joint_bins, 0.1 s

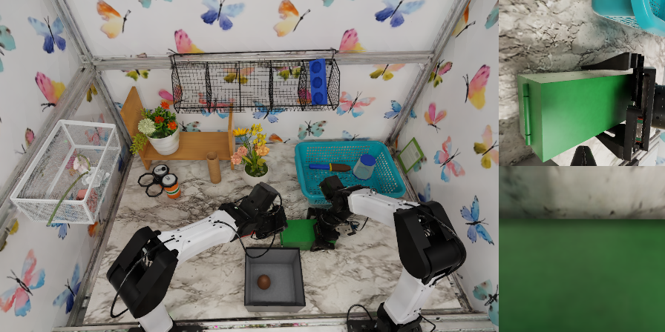R joints 20 103 61 -42 -22 108, 289 -144 27, -3 40 -91, -100 -1 2, 92. L joints -46 97 65 -17 15 -60, 280 -45 122, 27 -63 -73, 2 -75 66, 0. Camera -132 63 886, 65 -1 -76, -2 -100 -1

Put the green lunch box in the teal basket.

128 128 128 128 128 128 255 128 128 128 128 128 128 0
